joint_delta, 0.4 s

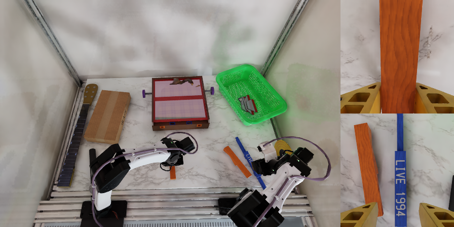R joints -51 58 41 -62 -28 -68, 167 -393 114, 47 16 -87, 31 -95 0, 41. L joints -59 110 73 -47 -10 -62, 209 1 34, 19 0 -98, 6 -100 1, 26. Camera -104 1 986, 52 0 -85, -2 -100 -1

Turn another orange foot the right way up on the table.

R500500500500500500499 L500502502485495497489
